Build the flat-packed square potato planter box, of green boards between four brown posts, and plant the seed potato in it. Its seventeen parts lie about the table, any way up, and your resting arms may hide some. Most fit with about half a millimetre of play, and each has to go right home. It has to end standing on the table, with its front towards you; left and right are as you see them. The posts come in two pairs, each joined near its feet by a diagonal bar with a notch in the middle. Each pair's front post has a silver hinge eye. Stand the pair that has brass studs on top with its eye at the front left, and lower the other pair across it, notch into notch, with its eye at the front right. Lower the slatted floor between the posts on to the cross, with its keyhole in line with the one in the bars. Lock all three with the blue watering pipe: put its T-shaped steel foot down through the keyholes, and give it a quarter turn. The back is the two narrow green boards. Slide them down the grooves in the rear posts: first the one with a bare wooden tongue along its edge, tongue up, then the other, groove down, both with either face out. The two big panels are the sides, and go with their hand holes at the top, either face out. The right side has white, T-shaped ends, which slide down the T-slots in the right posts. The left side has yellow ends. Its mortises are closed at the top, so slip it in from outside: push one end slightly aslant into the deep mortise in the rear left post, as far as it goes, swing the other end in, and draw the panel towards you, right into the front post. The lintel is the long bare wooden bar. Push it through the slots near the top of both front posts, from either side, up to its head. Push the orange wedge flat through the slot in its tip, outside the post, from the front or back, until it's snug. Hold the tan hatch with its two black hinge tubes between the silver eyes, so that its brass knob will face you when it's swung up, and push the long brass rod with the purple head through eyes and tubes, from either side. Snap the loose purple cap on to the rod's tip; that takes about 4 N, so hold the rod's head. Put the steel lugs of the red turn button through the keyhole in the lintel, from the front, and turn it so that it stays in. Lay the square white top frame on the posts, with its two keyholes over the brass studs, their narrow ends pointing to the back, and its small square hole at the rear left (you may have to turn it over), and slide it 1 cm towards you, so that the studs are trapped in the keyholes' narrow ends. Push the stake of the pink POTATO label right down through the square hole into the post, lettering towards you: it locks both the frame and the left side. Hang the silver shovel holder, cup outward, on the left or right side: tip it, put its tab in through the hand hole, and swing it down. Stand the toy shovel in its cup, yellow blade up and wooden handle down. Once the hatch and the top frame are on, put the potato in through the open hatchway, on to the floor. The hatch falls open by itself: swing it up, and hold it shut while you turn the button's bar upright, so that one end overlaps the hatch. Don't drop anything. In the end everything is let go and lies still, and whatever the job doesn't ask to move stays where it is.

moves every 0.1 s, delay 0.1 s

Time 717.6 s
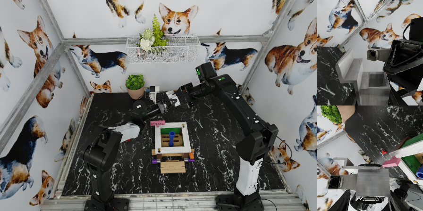C549 R522646383425564519539565435058 L520651387589485542517424437039

R517492493 L500497497
R506501490496498499500 L500497497
R502502490496498500500 L500497498
R502501492497499500500 L500497498
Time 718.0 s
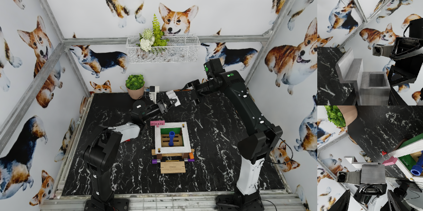C549 R527643383426564520539565435058 L521651387589484542516424437039

R501501494 L500497499
R502501494 L500497499
R501501496 L500497499
R501500497 L500497499
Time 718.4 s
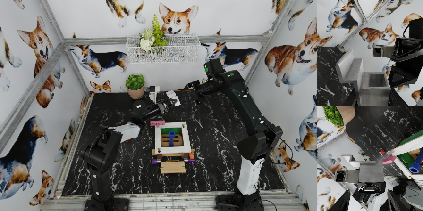C549 R528643382426564518539564434058 L521651386590485542516424437039

L499498499
L499498500
L499498500
hold
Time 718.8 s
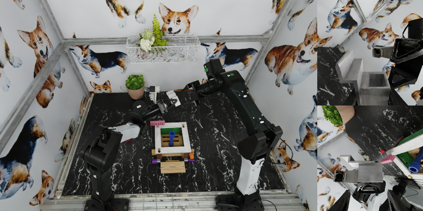C549 R528643382426565518539563433058 L521650386590484542516424437039

hold
R501497500
R501497500
R500497500
R500497499
R500498500
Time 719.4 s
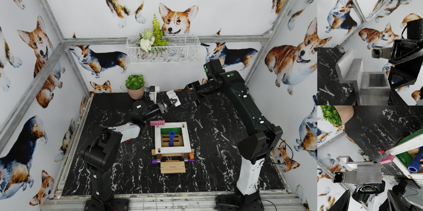C549 R528643382426565518539563433058 L521650386589484542516425436039

hold
hold
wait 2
R505491494502502496500 L495497494497496504490
R509483488503503493500 L492495490495492506490
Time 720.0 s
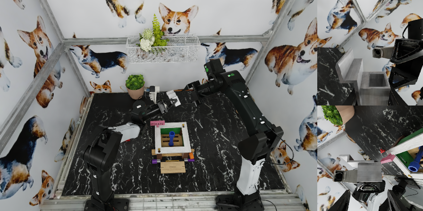C549 R528643381426565518539563433058 L521650386589484542516425436039

R511482487503504493500 L491495489495491507490
R501484485505506490506 L490493489494489507490
R494493485505508489506 L490500492493488508490
R489499488504509488500 L489509495490487509490
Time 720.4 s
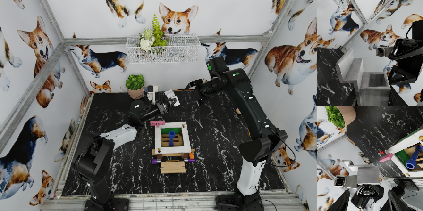C549 R529638378430568523541564435062 L518645381587488547523425438039

R491502494504510490500 L492512499491490508490
R496505501504511492500 L494514502493493506490
R497506505504510493500 L496515503494496504490
R496504506504509494500 L497513502495497503490
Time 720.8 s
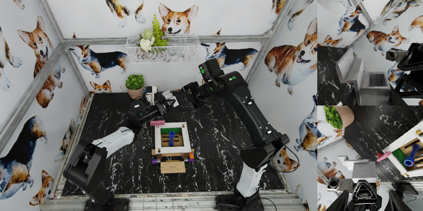C549 R525638372438573528544562435063 L517645380584495554532424444039

R494500506505509495500 L498509501496498502490
R494500504505508496500 L498508501497498502490
R495499504505508496500 L498506500
R498499505504507498500 L499502499
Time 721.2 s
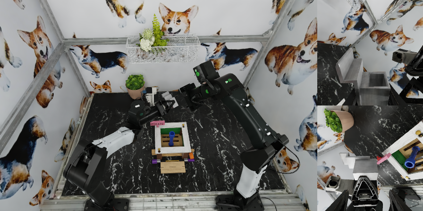C549 R522639372443575532545562435063 L516647381583498556534423447039

R500499507503506499500
R501499508502505499500 L500496499
R501499507502504499500 L500496499
R500499506502503499500 L501498499
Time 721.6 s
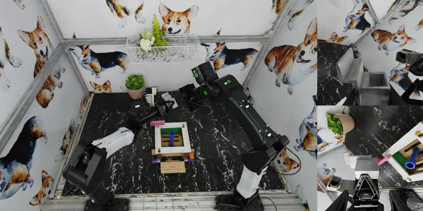C549 R522639372445576535544562435063 L516648381582499557535422448039

R500499506502503500500
R499499505
R499499504
R499500502
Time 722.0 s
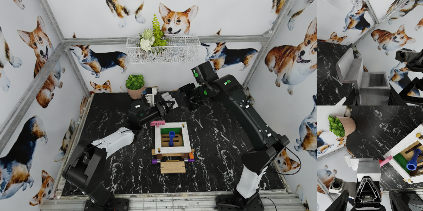C549 R522638373446575538542563435063 L516648380583499556535422448039

hold
hold
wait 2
R494511503499498499500
R490519506499497499500
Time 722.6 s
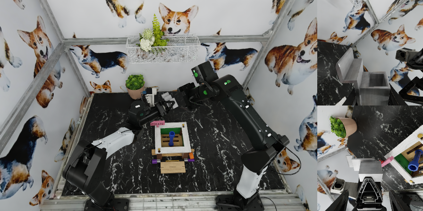C549 R522638373446575539542564435063 L516648380583499556535422448039

R487524508499497499500
R489519508499497499500
R489515509
R489514510
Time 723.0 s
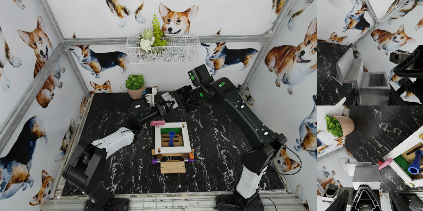C549 R520643374446575537543563435063 L516648380583499556535422447039

R488518509
R490519508
R492519508
R493517508
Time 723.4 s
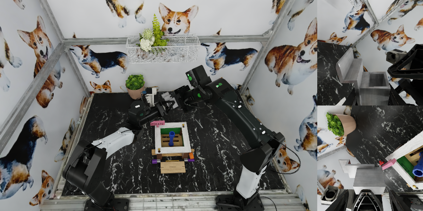C549 R517644375445574537543564436063 L516647380583499556535423447039

R492518507
R492519508
R492520508
R494518507
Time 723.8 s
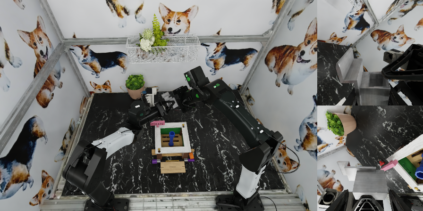C549 R516646376444574537543565437063 L516647380583499556535423447039

R496516506
R497513505
R497513504
R498513504
